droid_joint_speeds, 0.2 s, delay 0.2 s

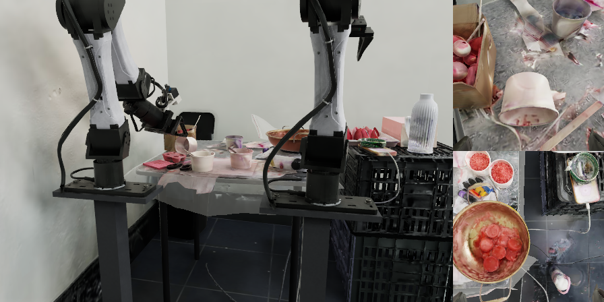R joints -13 77 99 -85 -5 -12, 270 -275 305, 46 -1 -89, 2 -100 2, 92. L joints 9 76 27 8 29 22, 340 201 82, 73 -37 -57, -45 -89 0, 87. Camera -653 -174 248, 96 20 -21, 20 -98 0

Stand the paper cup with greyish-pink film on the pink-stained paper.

[0.00, 0.00, 0.00, 0.00, 0.00, 0.00, 0.00, -0.01, 0.03, 0.01, 0.01, -0.02, -0.02, 0.05]
